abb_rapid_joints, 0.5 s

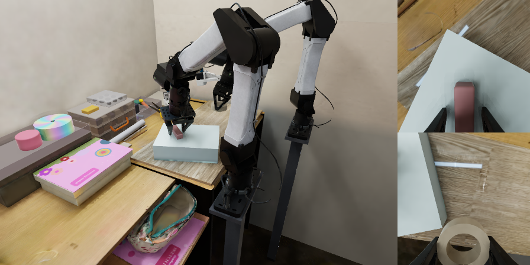R joints 34 90 67 -52 7 22, 246 -11 127, 27 11 -96, 39 -92 1, 59. L joints -21 85 51 -40 6 18, 294 173 75, 25 -14 -96, -47 -88 0, 46. Camera -251 718 489, 55 -68 -48, -77 -63 0
T_ROB_R: MoveAbsJ [33.8,89.8,67.4,-52.1,7.1,21.8], vmax, fine, tool0;
T_ROB_R: g_MoveTo 59.2;
T_ROB_L: MoveAbsJ [-21.3,84.9,50.7,-39.7,5.7,17.9], vmax, fine, tool0;
T_ROB_L: g_MoveTo 46.3;

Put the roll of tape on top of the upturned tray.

T_ROB_R: MoveAbsJ [41.3,97.4,74.6,-53.1,9.2,29.6], vmax, fine, tool0;
T_ROB_R: g_MoveTo 17.5;
T_ROB_L: MoveAbsJ [-12.4,78.7,62.0,-58.0,8.3,26.7], vmax, fine, tool0;
T_ROB_L: g_MoveTo 47.0;
